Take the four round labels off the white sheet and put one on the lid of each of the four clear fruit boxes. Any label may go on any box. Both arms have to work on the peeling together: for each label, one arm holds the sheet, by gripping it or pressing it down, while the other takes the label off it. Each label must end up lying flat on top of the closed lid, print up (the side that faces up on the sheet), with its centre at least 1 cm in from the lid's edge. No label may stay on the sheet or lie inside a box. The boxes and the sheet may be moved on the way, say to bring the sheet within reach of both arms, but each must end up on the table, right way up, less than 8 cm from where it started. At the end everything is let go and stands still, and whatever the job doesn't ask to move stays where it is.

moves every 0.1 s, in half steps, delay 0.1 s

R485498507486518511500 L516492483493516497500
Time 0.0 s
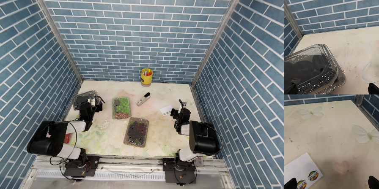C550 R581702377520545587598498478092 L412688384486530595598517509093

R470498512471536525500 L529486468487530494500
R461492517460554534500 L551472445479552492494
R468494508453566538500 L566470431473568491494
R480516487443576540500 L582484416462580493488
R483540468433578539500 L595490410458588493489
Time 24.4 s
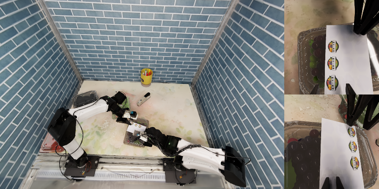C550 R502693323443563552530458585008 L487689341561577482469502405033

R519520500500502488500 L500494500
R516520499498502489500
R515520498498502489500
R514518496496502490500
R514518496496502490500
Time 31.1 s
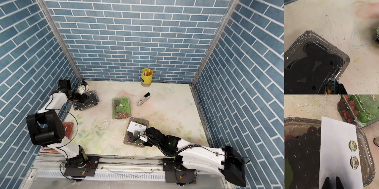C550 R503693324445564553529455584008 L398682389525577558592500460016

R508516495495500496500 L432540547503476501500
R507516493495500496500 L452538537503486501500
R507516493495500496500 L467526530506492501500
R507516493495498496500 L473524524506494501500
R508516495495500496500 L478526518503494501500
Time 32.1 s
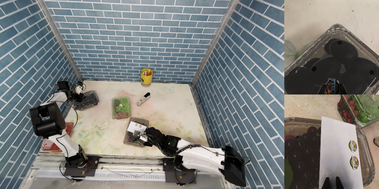C550 R503693324445564553529455584008 L387692396518578560596499472018

R507516493495500496500 L485520507497496499533
R507516493495498496500 L487518506497496499527
R508516495495500496500 L487512506500496500516
R508516495495500496500 L487506506
R507516493495500496500 L487492506504496502500
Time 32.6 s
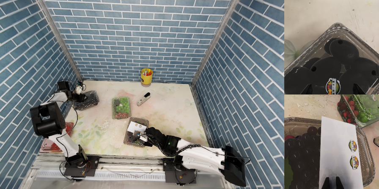C550 R503693324445564553529455584008 L387692396518578560596499472053

R507516493495500496500 L490480506507496503500
R508516495495500496500 L503456501507512503500
R508516495495500496500 L515432493506530501500
R507516493495500496500 L554422473506548501500
R507516493495500496500 L593420456507562500500
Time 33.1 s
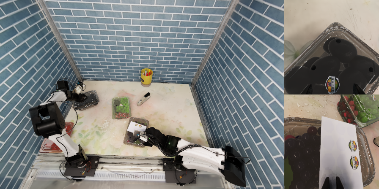C550 R503693324445564553529455584008 L388688396522578559593501464053

R508516495495500496500 L633448429504568500500
R508516495495500496500 L654466418503570498500
R507516493495498496500 L663482413502570496495
R507516493495498496500 L657492412500568496495
R507516493495500496500 L650492416502566496494
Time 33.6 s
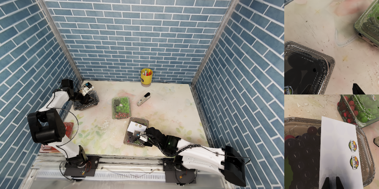C550 R503693324445564553529455584008 L414682383543578546572502430049

R507516493495500496500 L649490414502564496500
R508516495495500496500 L648486413502564496500
R507516493495498496500 L645484415501564494500
R507516493495500496500 L642486414501564494500
R507516493495500496500 L641492412500562496500
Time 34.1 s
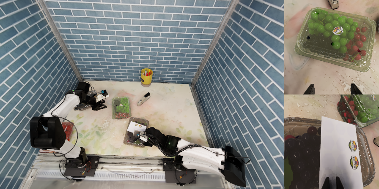C550 R503693324445564553529455584008 L443681368558577525537503407046

R508516495495500496500 L640492411500562496495
R508516495495498496500 L638490412500560496495
R507516493495500496500 L635488414499558494494
R507516493495500496500 L636486420499558494500
R507516493495500496500 L634488428499554494500
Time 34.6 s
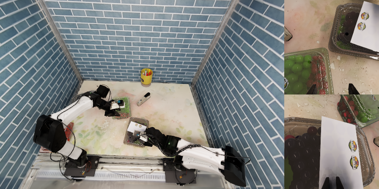C550 R503693324445564553529455584008 L471681351563578500496503400039

R507516493495498496500 L632492432498552497500
R508516495495498496500 L606506444498540497500
R507516493495500496500 L583518456498530497500
R507516493495500496500 L551528473498516497500
R507516493495500496500 L535530488499508494500
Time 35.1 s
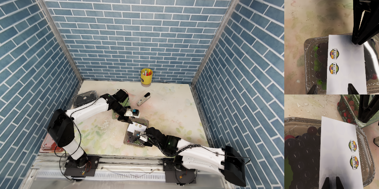C550 R503693324445564553529455584008 L491684340561578484471503404039

R507516493495500496500 L523528495499504494500
R507516493495498496500 L517528494
R507516493495498496500 L516518492
R507516493495500496500 L512510493
R507516493495500496500 L510506494
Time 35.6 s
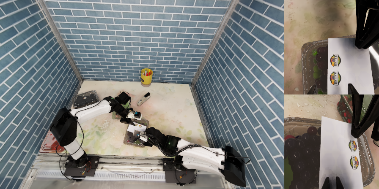C550 R503693324445564553529455584008 L494688340562577484469506405039

R508516495495500496500 L507506493493500500500
R508516495495500496500 L506506491493500500500
R508516495495500496500 L506506491493500500500
R507516493495498496500 L505506492
R507516493495500496500 L503502493
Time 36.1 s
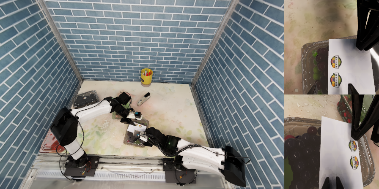C550 R503693324445564553529455584008 L494688340562577484470504405039

R507516493495500496500 L501500494
R507516493495500496500
R508516495495500496500
R508516495495500496500
R507516493495498496500
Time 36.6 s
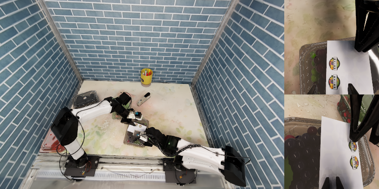C550 R503693324445564553529455584008 L494688339562576482469503405039

R507516493495498496500
R507516493495500496500
R507516493495500496500 L502518499499500503500
R508516495495500496500 L502536496497500507500
R507516493495498496500 L501546497494500509500
R507516493495498496500 L500548500492500510500
R507516493495500496500 L499532506495500508500
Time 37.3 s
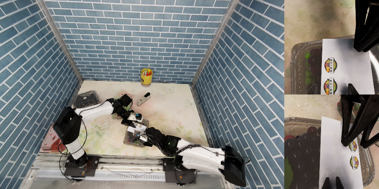C550 R503693324445564553529455584008 L495693338560577479468499405039

R507516493495500496500 L497522507499498506500
R507516493495500496500 L494524506500498507500
R507516493495498496500 L493524507501498509500
R507516493495498496500 L493524507501498509494
R507516493495498496500 L493522507501498509494
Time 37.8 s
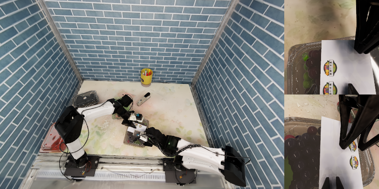C550 R503693324445564553529455584008 L496694337561576477468497405038

R507516493495500496500 L491522508502498511488
R507516493495500496500 L490520511504498510488
R507516493495500496500 L488516507504498510488
R507516493495498496500 L489512505504498510488
R507516493495498496500 L489502505504498507488
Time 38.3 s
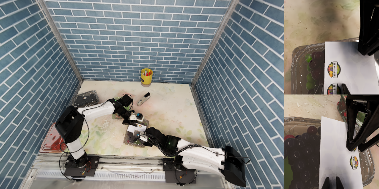C550 R503693324445564553529455584008 L497694339562575479469499405020

R507516493495498496500 L490490504508498505490
R507516493495498496500 L490472504512498500491
R507516493495500496500 L490454504516498495494
R507516493495500496500 L490456504514498496494
R507516493495500496500 L492460503512500497504
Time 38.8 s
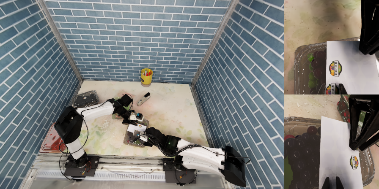C550 R503693324445564553529455584008 L496692339563575482469503405016

R507516493495498496500 L495472503509500499500
R507516493495498496500 L495478503507500500500
R507516493495498496500 L496476505508500497500
R507516493495500496500 L498476504508500497500
R507516493495500496500 L499476506508500497500
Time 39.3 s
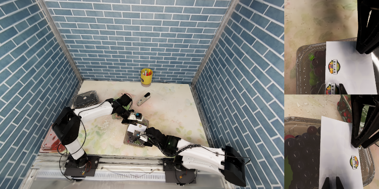C550 R503693324445564553529455584008 L495691339563576482469503405016

R507516493495498496500 L499480506508500497500
R507516493495498496500 L500486504
R507516493495498496500 L503492505
R507516493495498496500 L502496503
R507516493495500496500 L502498503
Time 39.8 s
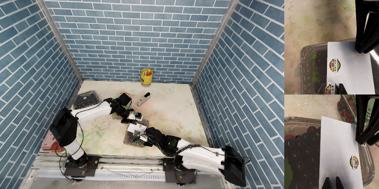C550 R503693324445564553529455584008 L495688339563576485469506405016

R507516493495500496500
R507516493495500496500
R507516493495498496500 L488474500497476499507
R507516493495498496500 L476448499496452500500
R507516493495498496500 L429444492493428500500
R507516493495498496500 L391460488489416502500
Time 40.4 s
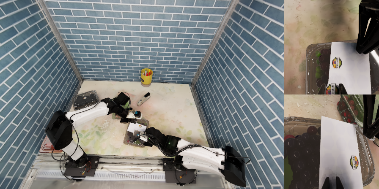C550 R503693324445564553529455584008 L492680338566575496484509402016

R507516493495500496500 L356494488484410505500
R507516493495500496500 L341516498483408506500
R507516493495500496500 L331528497481406507500
R507516493495498496500 L328532489481408507500
R507516493495498496500 L328532484481408507500
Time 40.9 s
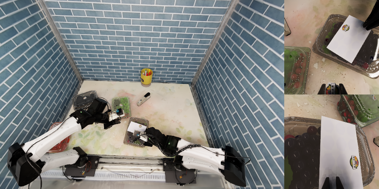C550 R503693324445564553529455584008 L465675335561574527532507406016

R507516493495498496500 L326534481480408505500
R507516493495500496500 L325538477478406507500
R507516493495500496500 L327542471475408506500
R507516493495500496500 L331542466474410504500
R507516493495498496500 L334542464473412502500
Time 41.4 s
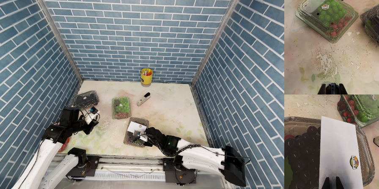C550 R503693324445564553529455584008 L429674333534574558582506444016

R507516493495498496500 L341540460476420499500
R507516493495498496500 L351530461482430497500
R507516493495500496500 L358520468488438496500
R507516493495500496500 L363514477492444495500
R507516493495498496500 L358508484496446498500
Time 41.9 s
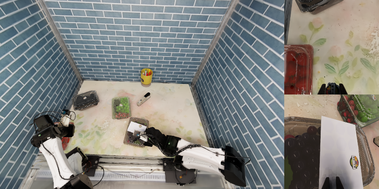C550 R503693324445564553529455584008 L390679324491583555599503511016

R507516493495498496500 L352506489499446503500
R507516493495498496500 L369516497503458505500
R507516493495500496500 L386530498504468507500
R507516493495500496500 L420540500503480508500
R507516493495498496500 L446552500502488503500
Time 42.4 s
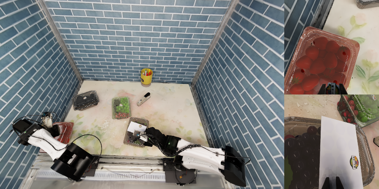C550 R503693324445564553529455584008 L369683322479584549593502536016

R507516493495498496500 L469548500501494502500
R507516493495498496500 L476542499
R507516493495500496500 L484538501501498497500
R507516493495500496500 L490538499499498494500
R507516493495500496500 L496538500496498490500
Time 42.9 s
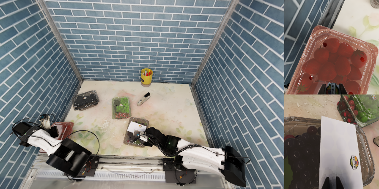C550 R503693324445564553529455584008 L364689322476584549592503539016

R507516493495498496500 L500538500497498488500
R507516493495498496500 L502534499495498489514
R507516493495498496500 L502530496496498490508
R507516493495498496500 L502524496499498494533
R507516493495500496500 L502520496500498496527
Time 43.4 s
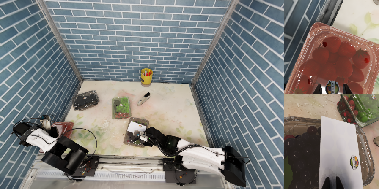C550 R503693324445564553529455584008 L364691322479585548592501539038

R507516493495500496500 L503516498501498497516
R507516493495498496500 L503512498
R507516493495498496500 L502496499503498505500
R507516493495498496500 L499480498507498512500
R507516493495500496500 L513458502506522510500
